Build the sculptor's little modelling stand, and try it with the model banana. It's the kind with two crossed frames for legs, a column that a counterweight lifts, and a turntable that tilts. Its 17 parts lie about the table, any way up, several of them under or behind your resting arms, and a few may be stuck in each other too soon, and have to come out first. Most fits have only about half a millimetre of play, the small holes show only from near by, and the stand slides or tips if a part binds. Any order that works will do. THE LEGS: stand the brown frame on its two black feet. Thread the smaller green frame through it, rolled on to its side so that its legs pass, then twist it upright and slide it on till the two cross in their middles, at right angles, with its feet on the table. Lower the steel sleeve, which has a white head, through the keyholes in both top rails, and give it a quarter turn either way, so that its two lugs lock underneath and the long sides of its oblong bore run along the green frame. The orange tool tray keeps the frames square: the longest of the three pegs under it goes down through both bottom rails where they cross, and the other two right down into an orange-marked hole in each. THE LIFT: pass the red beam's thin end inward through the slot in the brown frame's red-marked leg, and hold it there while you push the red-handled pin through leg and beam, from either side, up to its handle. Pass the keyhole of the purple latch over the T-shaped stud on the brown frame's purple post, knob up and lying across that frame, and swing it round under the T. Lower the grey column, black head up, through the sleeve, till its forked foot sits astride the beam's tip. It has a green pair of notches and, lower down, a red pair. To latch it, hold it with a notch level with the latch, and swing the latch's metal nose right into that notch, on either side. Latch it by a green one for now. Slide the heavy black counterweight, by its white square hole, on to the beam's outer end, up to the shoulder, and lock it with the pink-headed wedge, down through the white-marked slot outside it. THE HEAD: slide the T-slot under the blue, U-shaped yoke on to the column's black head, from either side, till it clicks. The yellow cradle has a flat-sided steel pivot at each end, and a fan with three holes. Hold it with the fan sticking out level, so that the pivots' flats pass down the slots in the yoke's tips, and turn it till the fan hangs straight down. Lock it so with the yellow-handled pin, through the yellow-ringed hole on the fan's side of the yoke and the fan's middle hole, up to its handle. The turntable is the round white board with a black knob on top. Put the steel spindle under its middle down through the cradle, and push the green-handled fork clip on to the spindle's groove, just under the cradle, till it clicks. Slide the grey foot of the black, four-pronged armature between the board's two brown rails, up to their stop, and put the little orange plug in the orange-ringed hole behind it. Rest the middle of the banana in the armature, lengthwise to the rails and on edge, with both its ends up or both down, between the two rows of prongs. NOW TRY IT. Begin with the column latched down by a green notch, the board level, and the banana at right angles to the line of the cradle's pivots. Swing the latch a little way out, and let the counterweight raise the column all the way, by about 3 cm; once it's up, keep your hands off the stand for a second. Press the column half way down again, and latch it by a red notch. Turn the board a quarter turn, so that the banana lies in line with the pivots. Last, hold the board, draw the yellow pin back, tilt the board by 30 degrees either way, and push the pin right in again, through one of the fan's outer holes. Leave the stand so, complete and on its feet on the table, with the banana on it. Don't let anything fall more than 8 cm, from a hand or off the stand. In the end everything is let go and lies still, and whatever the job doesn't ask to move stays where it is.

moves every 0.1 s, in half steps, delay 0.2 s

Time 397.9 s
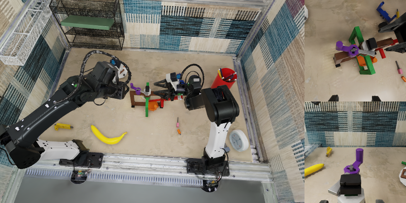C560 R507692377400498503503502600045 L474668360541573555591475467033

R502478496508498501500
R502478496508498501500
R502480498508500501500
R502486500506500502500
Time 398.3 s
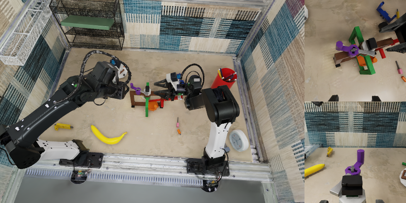C560 R507692377400497502502501600045 L474668360541573555591475467033

R502494502
R502498502
hold
hold
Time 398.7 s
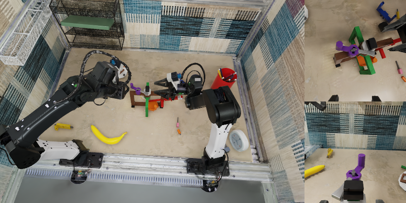C560 R507690377400497502502499600045 L474668360541573555591475467033

hold
hold
hold
hold
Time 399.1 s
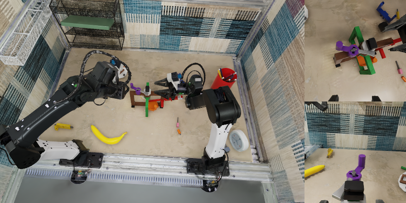C560 R508689376400497501501498600045 L474668360541573555591475467033

R518492501484506499500 L499512512500516506500
R536480501470510498500 L500522526503530512500
R554476500456516500500 L503532536503544516500
R560476497450518500500 L511536535505554518500
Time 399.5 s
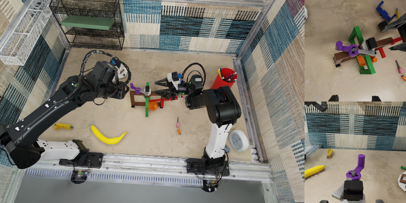C560 R509689377400497503503500600045 L474669361541574554590476465033

R558492493444518500500 L517534531505562518500
R558502493438516501500 L518530529507564515500
R558510493438516503500 L519526531507566515500
R558514493438518503500 L519516533509566513500
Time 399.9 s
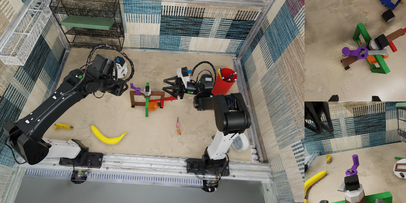C560 R519683377401498514513519597045 L472676368543578545584484447033

R555518490438518505490 L517512531509566513500
R553520486438516507490 L514518527507564513500
R551524484439516509494 L512522523505564514500
R551528482439516511500 L510526521505562514500
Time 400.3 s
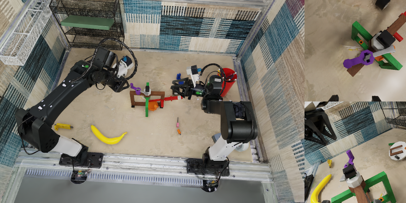C560 R529683377403501525523544587039 L474680375547582534567492426033

R547530480441516513500 L506524520503560514500
R545532480443516513500 L505522518503558514500
R541534481443516515500 L505512508501542508500
R538536479445516514500 L502506494498528502500
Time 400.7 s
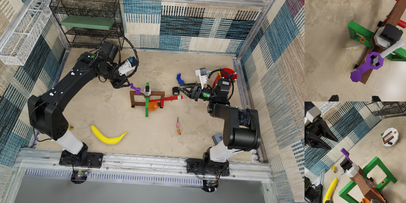C560 R538686376407504535529567568036 L475685381547585523545499411033

R534542479445516516500 L501500486498516498500
R533546481445518516500 L501494488498510496500
R529554484445518516500 L501494492496506496500
R525560486445518516500 L501494492496504496500
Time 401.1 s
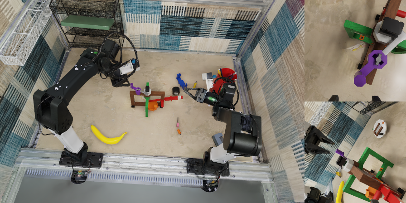C560 R546690375410508543530584546036 L475687382547587518533502406033

R515568493451516514500 L502494494496504496500
R508570497455514512500 L502496496
R502568500463512509500
R498558502472510506500
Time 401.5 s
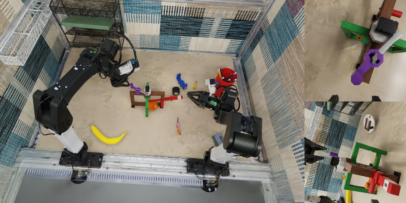C560 R550697373413512549526594522036 L475686381548586516531500405033

R492546501480506502500
R492538503488504499500 L500504502
R488530503492500499500 L500504502
R486530501494500498500
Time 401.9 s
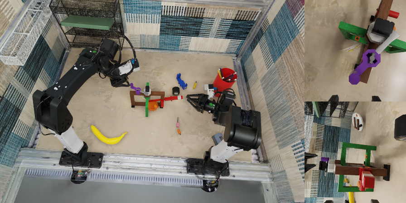C560 R550705374416517551523597507036 L475686381549586515530499405033

R486530501494500498500
R486526499
R488526499496498498500
R490522497
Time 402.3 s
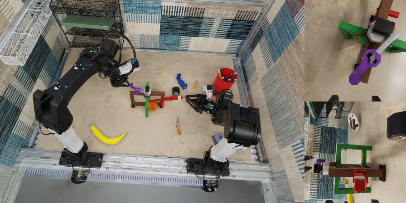C560 R549708375416518551523597503036 L475686381549586515530499405033

R490516497
R492512497
R492510497
R492510497
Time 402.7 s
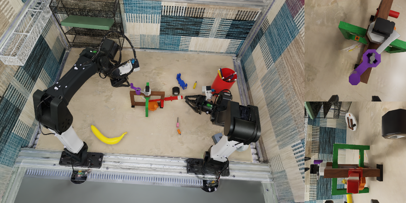C560 R549710375416519551523597501036 L475686381549586515530499405033

R492510497
R492508497
R496506498
R498504498
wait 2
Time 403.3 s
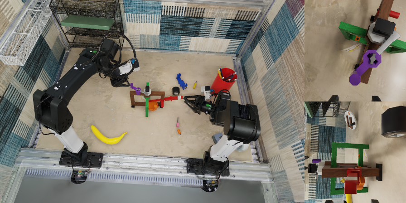C560 R548711375416520550524597502036 L475686381549586515530499405033

hold
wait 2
R487502507498502500500 L508514503
R475502514 L516526505
R469502517496504498500 L520532504
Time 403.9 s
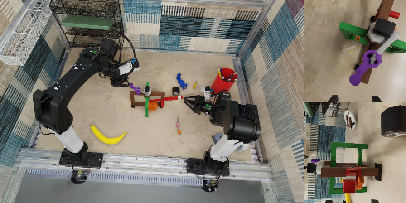C560 R548712375416520550524597502036 L475686381549586515530500405033

R478500520498506498500 L520532502
R487498519498508498500 L520522502
R492498521498508500500 L516516503
R491500519498506500500 L514516503
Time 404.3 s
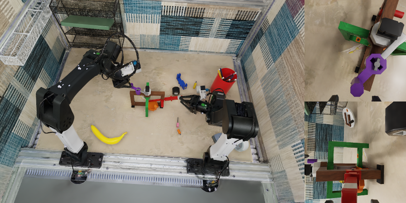C560 R542713376416522549525597501036 L477690382549586514530499405033

R489498519 L514518501
R490496521 L514520501
R492494521 L514518499
R496490520 L510512499
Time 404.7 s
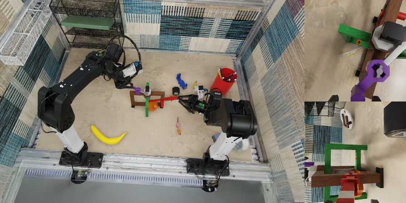C560 R540714377416523550526597499036 L478693383549586515530499405033

R501488518 L506508498
R503486516 L506504498
R503488516 L504504496
R503488514 L504504496
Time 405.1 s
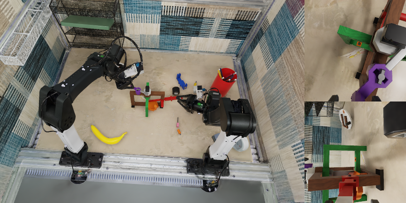C560 R539715378417523550526596499036 L479694384549586515531500405033

R503490512 L504504496
R500494506 L504504496
L502504496
L500502498
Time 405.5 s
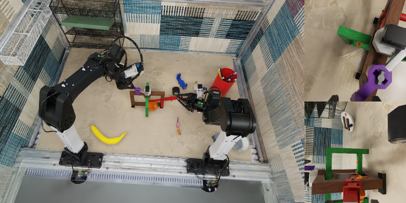C560 R539713379417522551526597500036 L480694383549586515531500405033

hold
hold
hold
R500500500500500500464 L500498500502500500467
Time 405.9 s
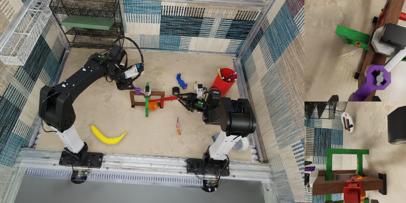C560 R539713379417522551526597499036 L480695383548586515531499405033

R500500500500500500464 L500498500502500500467
R500500500500500500486 L500498500502500500487
R500500500500500500487 L500498500502500500488
R500500500500500500487 L500498500502500500488
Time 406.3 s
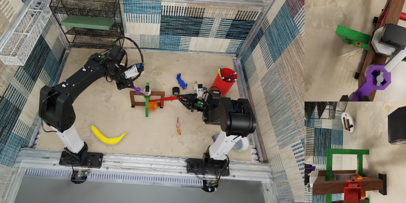C560 R539713379417522551526597500013 L480695383548586515531499405013

R500500500500500500487
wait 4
R502504500500500506490
R504508500499500512490
R504508500499500510490
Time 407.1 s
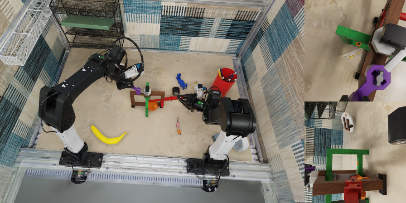C560 R539713380417522551525597499014 L480695383549586516531500405013

R504504496498502506490
R504502494
R504502496
R504502496
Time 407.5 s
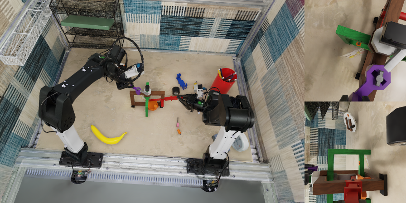C560 R540714380416519551521598499014 L480695383548586516531500405013

R504502496
R504502496
R502502496
hold
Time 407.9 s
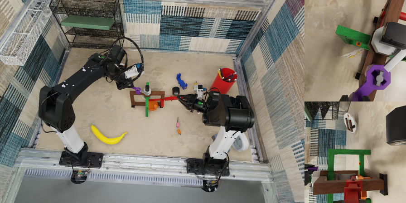C560 R540714380416518552521598499014 L480695383548586516531500405013

hold
hold
hold
R498502500 L498498498500490500490
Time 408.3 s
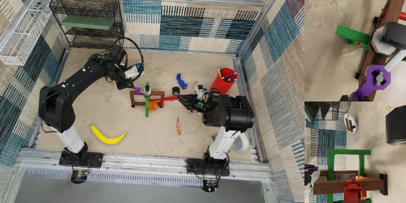C560 R540714380417518552521598499014 L480695383548586516531500405013

R498502502500496500490 L496500494500482498490
L496500494500472498490
L495500492500468500490
L496500494498472500490
R498500500500498502490 L496500496498476500490
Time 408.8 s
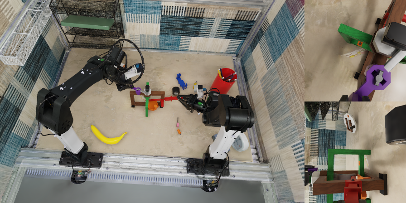C560 R540714380416518552521598499014 L479695382547586521539501408013

R500500500 L496500498496484498490
R500502500 L498500498498488500490
R500502500498498504490 L498500500498492500490
L498500500498492500490
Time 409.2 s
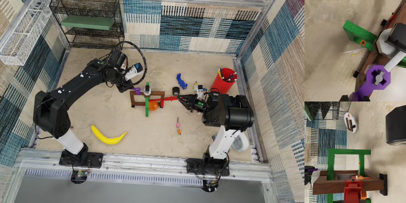C560 R540714380416518551521598500014 L479695381545586525548501412013

R500502500498500504490 L498500500498492498490
R500502498498502504490 L498500500498492500490
R500504498496502506490 L498500502500492500490
R500504498496502506490 L498500502500492500490
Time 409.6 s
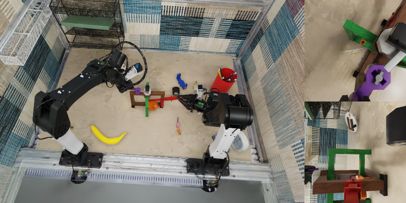C560 R540714380415517551520598501014 L479695381544586526549501413013

R502504498496502506490 L498502502500492500490
R502504498496502504490 L498502502500494498490
R502504498496502504490 L498502504500494498490
R500504498496502504490 L498502504500494500490
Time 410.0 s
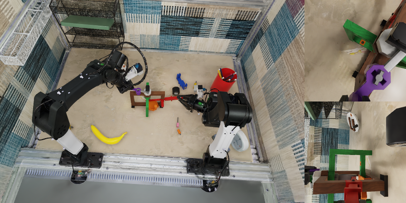C560 R540715380415514550518598501014 L479694380544586526550501414013

R500506496496502506490 L498502504498494500490
R500506496494502506490 L498502504500492500490
R502506496496502506490 L496502504500492500490
R500506498496502504490 L498504502498494500490
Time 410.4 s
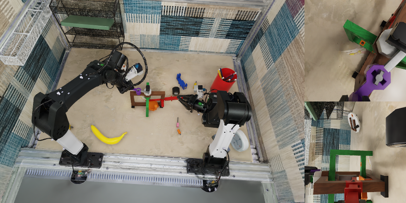C560 R540715380415513551516599502014 L479694380544585527551500414013

R500504498 L498504502498494500490
R500504498 L496504502498494500490
R500502498496500498490 L496504500498492500490
R500500498496500496490 L496504500498490502490
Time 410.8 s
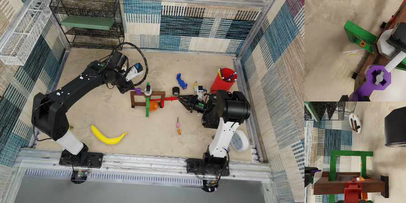C560 R540715380415511551514599501014 L480694380544585528552500415013

R498498498497500492490 L496504498498488502490
R496496496497500490490 L496504498500488502490
R496496498499500490490 L496504498500488502490
R496498498499500492490 L496500498502490502490
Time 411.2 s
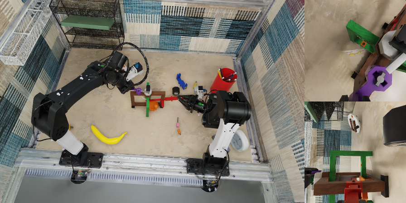C560 R540715380415513551515599500014 L480694380543586529556499417014

R496498498 L498496500502494502490
R496498498 L498496500
R496498498
R496498498
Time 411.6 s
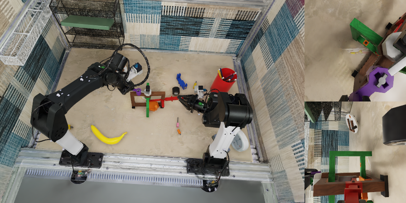C560 R540715380416515552517599498014 L479695380541586531561499421014

R496498498
R496498498
R496498498
R496500498
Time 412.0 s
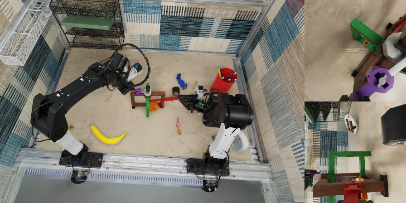C560 R540715380416517552518598497014 L479695380541586531561499421014

hold
hold
hold
hold
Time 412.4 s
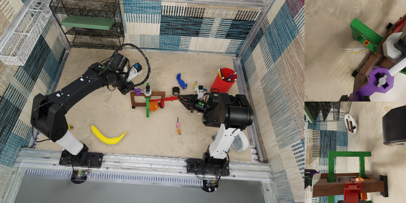C560 R540715380416517552519598498013 L479695380541586531561499421014

hold
R496500500 L500498500500502502490
R496498502 L500500500498502504490
R496498502500498498490
L502500502498500504490
